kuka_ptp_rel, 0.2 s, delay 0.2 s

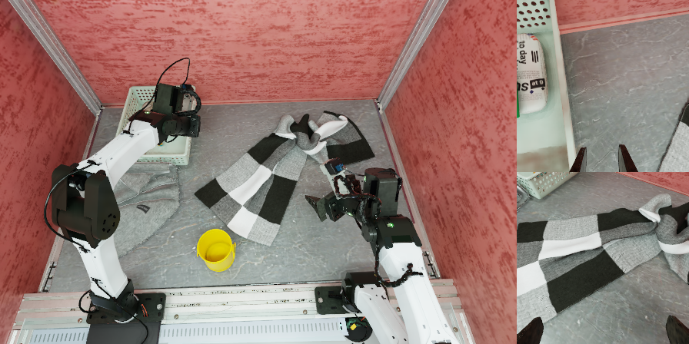R joints 0 45 36 -32 -27 -21, 253 -227 192, 67 46 -58, 56 -83 0, 93. L joints -18 114 95 -30 -1 -4, 514 143 163, 63 -18 -76, -24 -97 3, 24. Camera -83 -43 868, 51 -2 -86, -4 -100 0

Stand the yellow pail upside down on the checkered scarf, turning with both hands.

R: GRIP(93.2)
L: PTP_REL {A1 -5.33, A2 -6.36, A3 -4.97, A4 -2.80, A5 0.51, A6 -1.02}
L: GRIP(28.8)
